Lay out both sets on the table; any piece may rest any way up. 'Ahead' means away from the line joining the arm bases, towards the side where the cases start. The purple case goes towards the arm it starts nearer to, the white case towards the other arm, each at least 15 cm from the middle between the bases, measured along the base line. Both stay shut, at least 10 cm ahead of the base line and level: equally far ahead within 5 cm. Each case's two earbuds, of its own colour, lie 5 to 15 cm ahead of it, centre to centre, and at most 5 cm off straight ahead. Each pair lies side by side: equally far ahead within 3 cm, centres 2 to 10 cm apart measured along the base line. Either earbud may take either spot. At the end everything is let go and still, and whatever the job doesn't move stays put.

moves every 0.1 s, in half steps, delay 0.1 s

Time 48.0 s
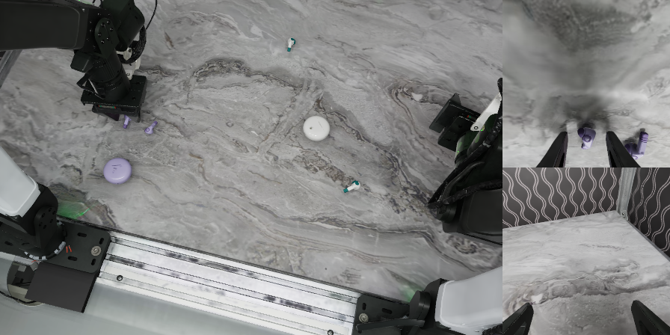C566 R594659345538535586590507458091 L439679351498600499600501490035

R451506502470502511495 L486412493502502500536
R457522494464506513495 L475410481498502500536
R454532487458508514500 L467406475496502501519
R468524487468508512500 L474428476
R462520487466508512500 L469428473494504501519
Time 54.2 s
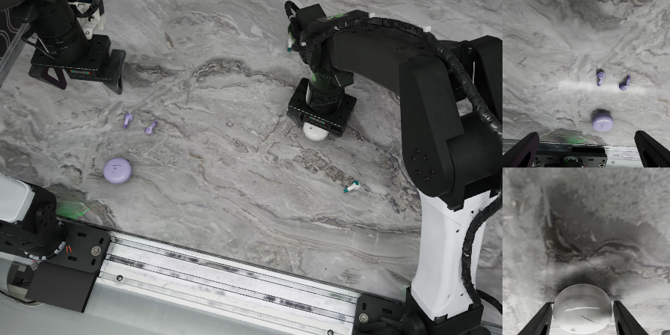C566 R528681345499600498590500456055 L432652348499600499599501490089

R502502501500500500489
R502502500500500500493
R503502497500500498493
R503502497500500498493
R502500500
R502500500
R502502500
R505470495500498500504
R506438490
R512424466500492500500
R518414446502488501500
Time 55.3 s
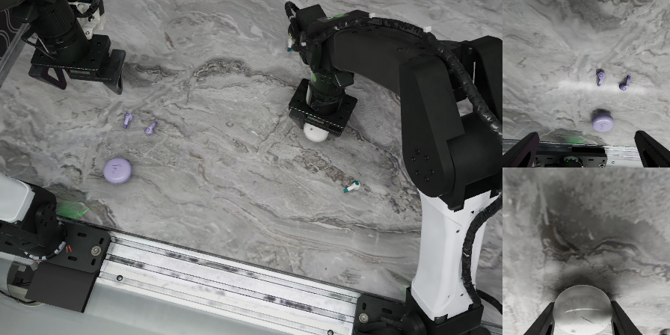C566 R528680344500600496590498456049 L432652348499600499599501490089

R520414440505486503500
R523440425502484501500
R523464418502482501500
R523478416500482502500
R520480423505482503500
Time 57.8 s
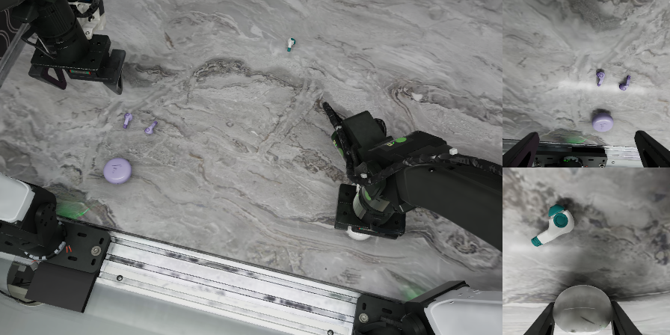C566 R543680298501600497598499481052 L432652348499600499599501490089

R495498505502496501515
R495498505
R495498503
R495498503
R497498503
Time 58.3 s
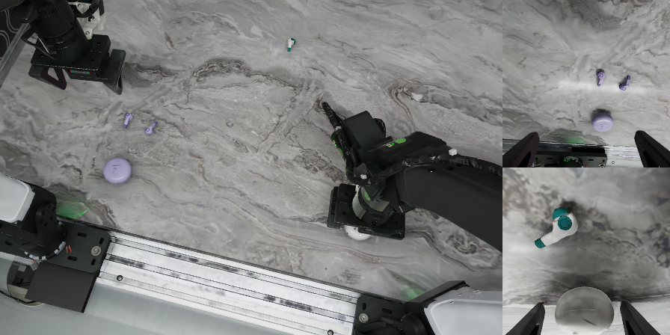C566 R543681299500600498598499482070 L432652348499600499599501490089

R497498503
R499498502
R499498502
hold
R499498502
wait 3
R499498502
hold
hold
R499498502
R496464509
R496428515
R489420540505502503500
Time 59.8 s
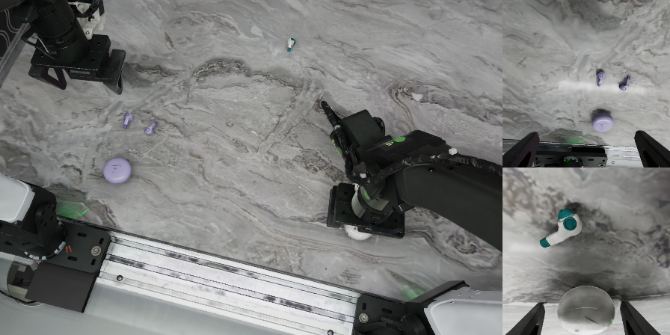C566 R542679300500600499599500483070 L432652348499600499599501490089

R490432552507502502500
R493456549502500501500
R493480555502500500493
R489494566504500501493
R487500573507498502495
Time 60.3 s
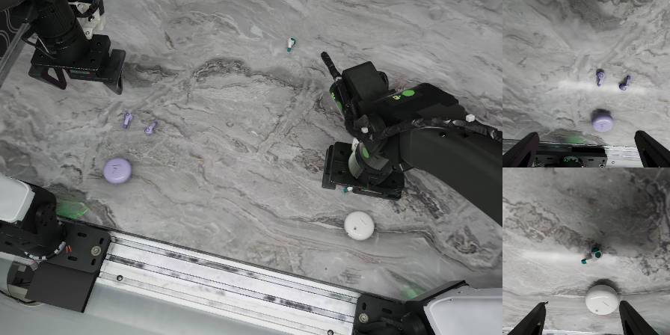C566 R539667312497600505598504483066 L432652348499600499599501490089

R483502584511500503495
R479498593515500504495
R478498596515500504500
R478498598517500504494
R481500599517500504494
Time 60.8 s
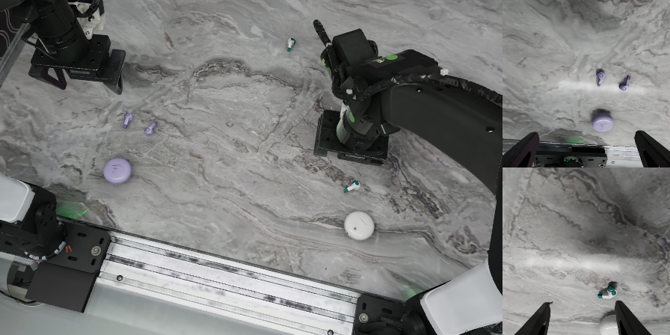C566 R535668328496599510598506483058 L432652348499600499599501490089

R482500597517500504500
R483500599517500504495
R481498601517500504495
R481498599517500504500
R481498601518500506495
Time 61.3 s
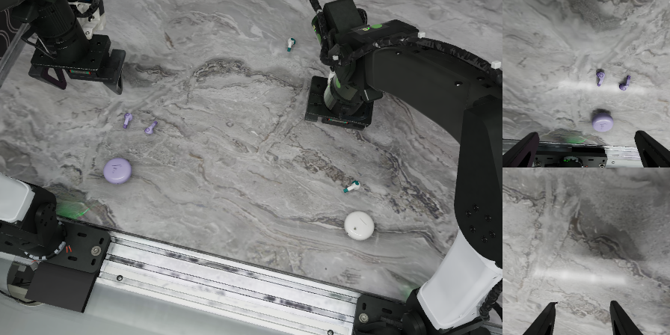C566 R531668345493598518598510484050 L432652348499600499599501490089

R481498601518500506495
R483498599517500504500
R481498599518500506494
R479500600518500506494
R481500599518500506500
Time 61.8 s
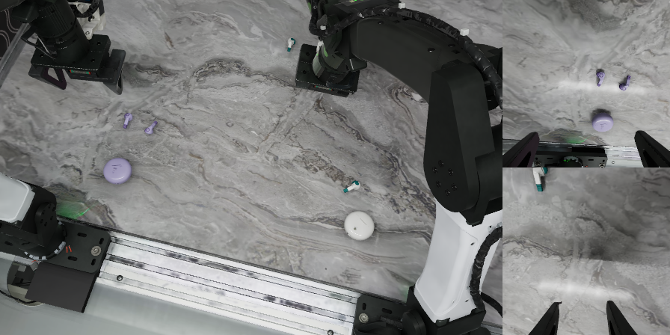C566 R527668363491596527598514485042 L432652348499600499599501490089

R481498601518500506500
R482498595518500506500
R484496586515500504500
R486498571514500505500
R489498558511500503500
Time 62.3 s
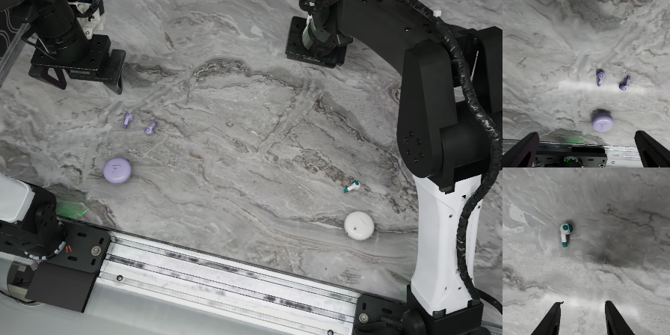C566 R523669379488593535598517487041 L432652348499600499599501490089

R493500549509500504500
R494500545509500504500
R497500538509500504500
R498500533507500502500
R496498534507500502500
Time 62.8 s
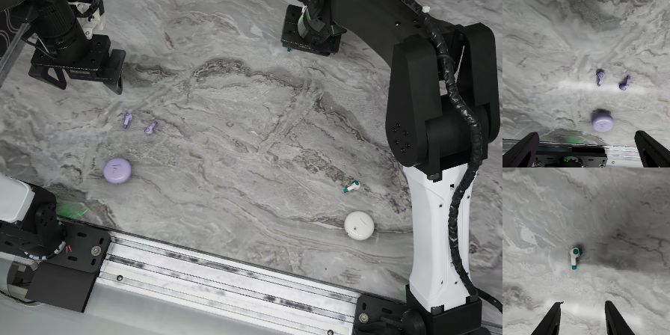C566 R521669386487592538598518488041 L432652348499600499599501490089

R494496536507500504500
R497500532507502502500
R499502523
R502504518
R501502514
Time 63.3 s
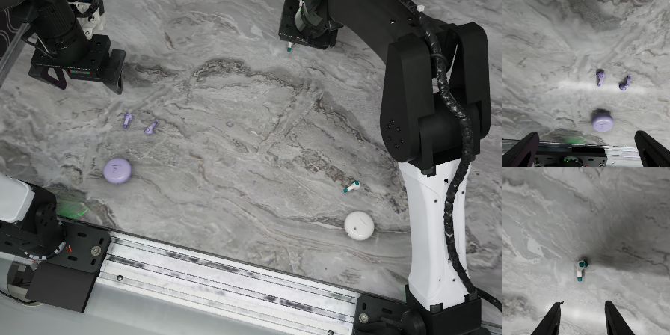C566 R520669390487591540597519488041 L432652348499600499599501490089

R501500514
R503500514
R503500514
R503500512
R502500510
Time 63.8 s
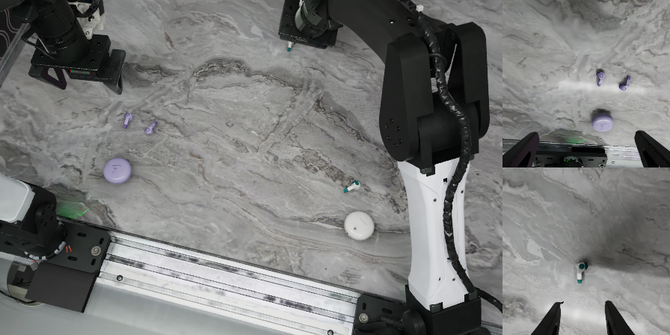C566 R520669390487591540597520488041 L432652348499600499599501490089

R500498508
R499496506
R497496505
R499498502
hold
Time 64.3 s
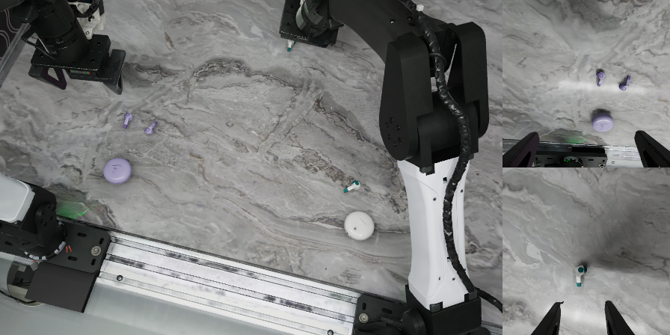C566 R520669391487590541597520488041 L432652348499600499599501490089

hold
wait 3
R498518509
R494532518500498502500
R493540522
R493536522502500501500
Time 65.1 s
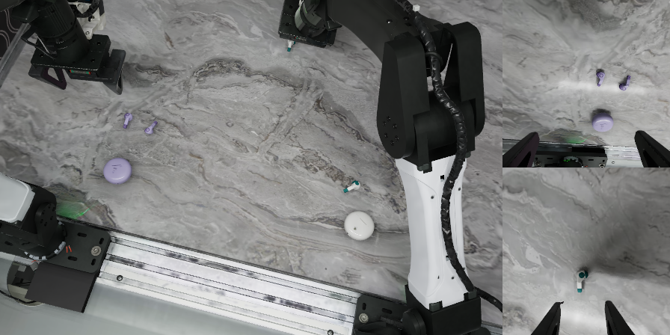C566 R520672393487590542597520488041 L432652348499600499599501490089

R494516518
R492504518507500502500
R492500518505498503500
R492506518
R494512516
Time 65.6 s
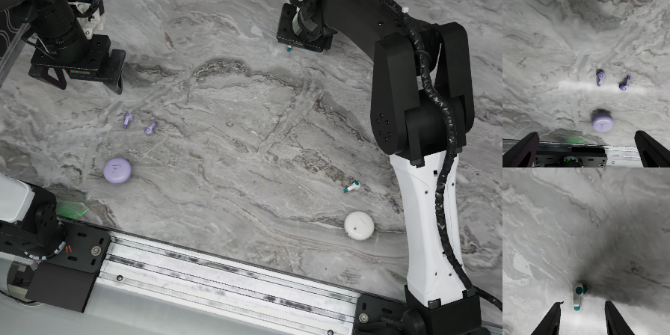C566 R520677396487590542597520488041 L432652348499600499599501490089

R495516512
R496512509
R496504507
R496498507
R497498505502500501490
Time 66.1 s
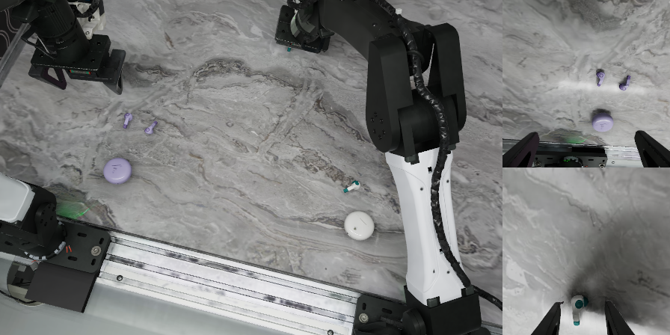C566 R519680397487590542597520488041 L432652348499600499599501490089

R497498505502500501490
R497500503500500502488
R498502500500498502493
R498502500500498500490
R498504500500500500493
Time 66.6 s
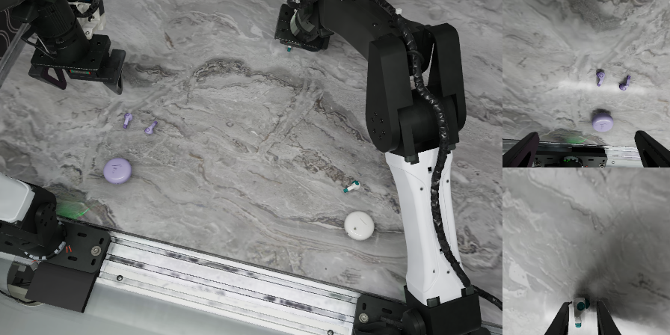C566 R519679398486589543597521488024 L432652348499600499599501490089

R500504500500500500487
R500504500500500500490
R500502500500500500495
R500504498
R500504498
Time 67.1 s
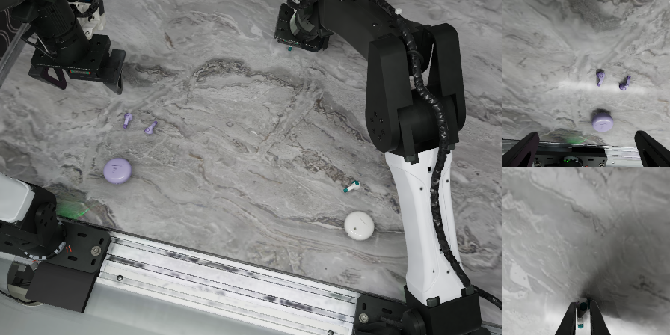C566 R519679398486589544597521488013 L432652348499600499599501490089

R500504498
R500504498498500499505
R501504498
hold
R501504496
R501504496
R501504496
R501504496
R501504496
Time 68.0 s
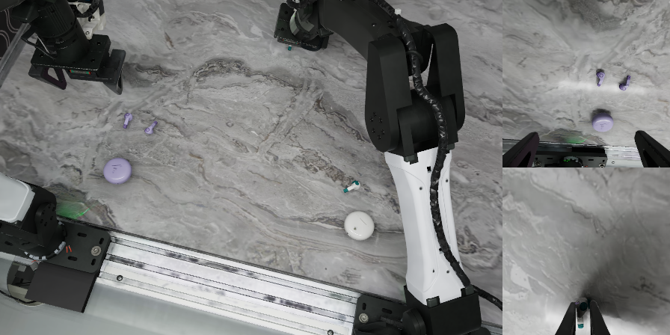C566 R519679398486589544597521488012 L432652348499600499599501490089

R501504496
R501504496498500500524
R501504496498500500524
R500500498500500500516
hold
hold
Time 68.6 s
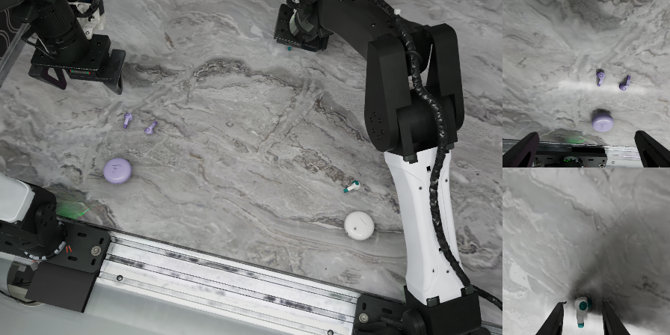C566 R518680398485589543597521488035 L432652348499600499599501490089

hold
R507476488
R510452475
R511436469
R513418468504500501500
R507418488509500502500
R502426500513500503500
R500438508513500503500
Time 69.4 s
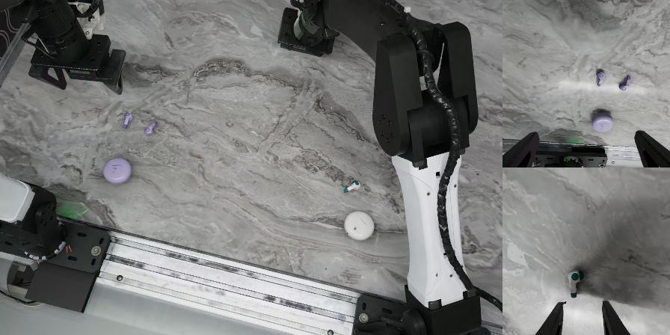C566 R520676392487591539597520488036 L432652348499600499599501490089

R500450508511500503500
R500450508511500503500
R500450508511500503500
R500454508511500502500
R500464510509500502500
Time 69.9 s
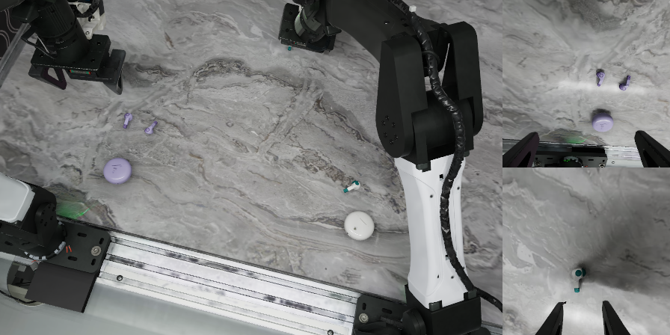C566 R520673392486590541597521488036 L432652348499600499599501490089

R499482506
R501500504
R501504504
R501504504
R499504504
R499504502
R499504502
R499504502
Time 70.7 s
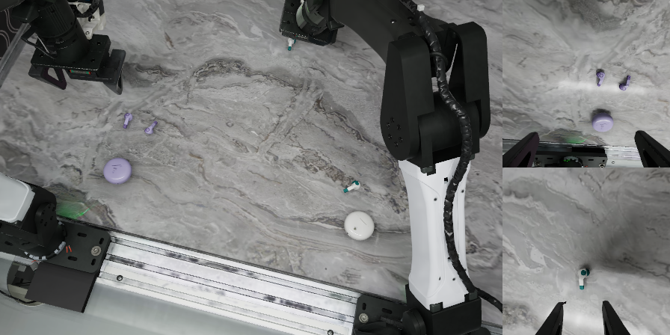C566 R520669393485589544597522488036 L432652348499600499599501490089

R500504502
R500504500
R500504500
R498522509
R496534515
R495544520
R495550522
R497540515
R497530515
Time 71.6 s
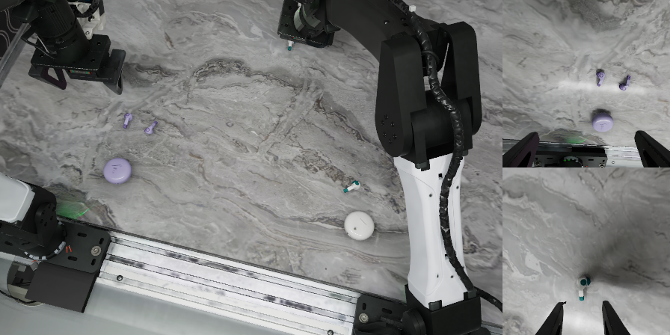C566 R520673395485589544597522489036 L432652348499600499599501490089

R496522515
R496524517
R497530515
R499532513
R498530511
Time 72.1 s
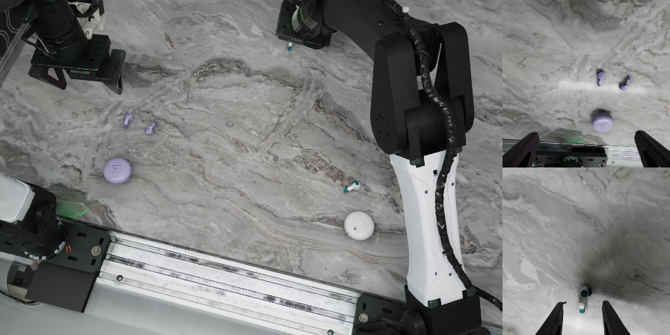C566 R519676397485588544597522489036 L432652348499600499599501490089

R498522509
R499518506
R499514506498500499495
R499514506498500499495
R499516504498500499490
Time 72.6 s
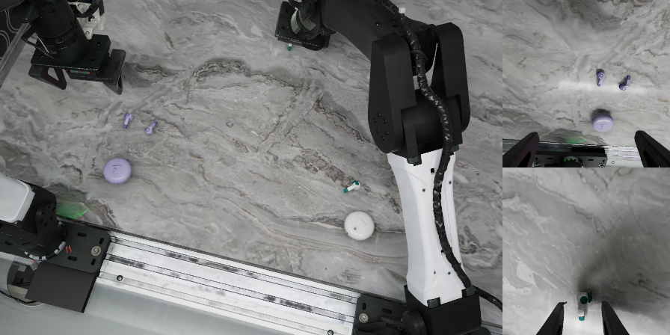C566 R519677398485588545597522489033 L432652348499600499599501490089

R501522498496500499493
R503522495496500499489
R501516498496500499493
R502508500498500500487
R500502500500500500491
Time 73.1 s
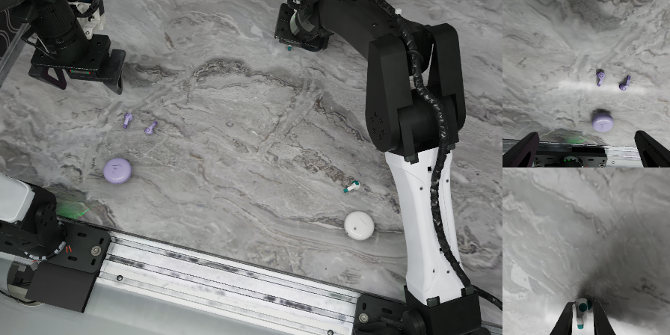C566 R519680399485589544597522489017 L432652348499600499599501490089

R500498500500500500494
R500498500500500500494
R500498500500500500494
hold
R505472480498502500504
R513444462496504501500
